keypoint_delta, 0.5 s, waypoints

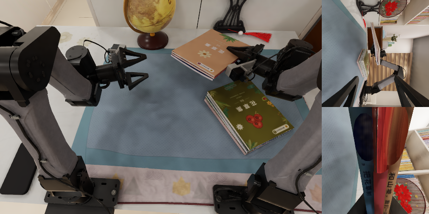R 227 421 472, -74 7 67, 5 -99 15, 18. L -66 409 397, 97 1 24, 1 -100 -1, 80. Camera 548, -2 86 51, 100 2 0

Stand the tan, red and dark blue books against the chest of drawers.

R547473485537473536540509531 L496512493497500515497508501
